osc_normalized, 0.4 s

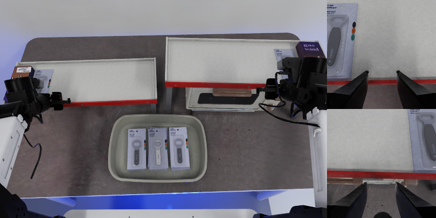R 407 -360 275, 66 -1 -75, -2 -100 -1, 36. L 431 378 176, 66 1 -75, 2 -100 0, 36. Camera 1 -6 873, 48 -1 -88, -1 -100 0

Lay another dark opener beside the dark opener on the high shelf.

[-0.126, 0.234, -0.126, 0.000, -0.002, 0.002, 0.19, -0.119, -0.224, -0.012, -0.001, -0.001, 0.000, 0.18]
